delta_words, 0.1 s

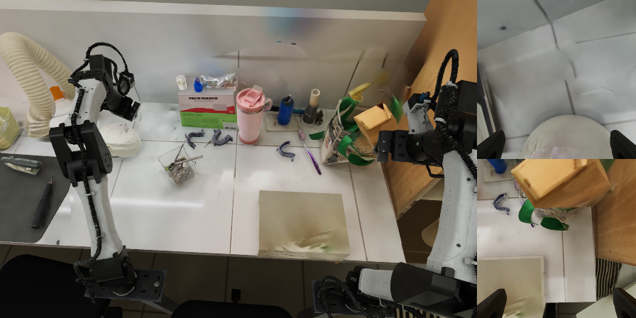R 374 565 379, 3 88 47, 100 1 -8, 94. L -406 778 691, -7 92 38, 93 19 -31, 94. Camera 884, 0 85 53, 100 0 0

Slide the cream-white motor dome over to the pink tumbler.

R right 0 L right 2 down 1 near 1 tipaway 0
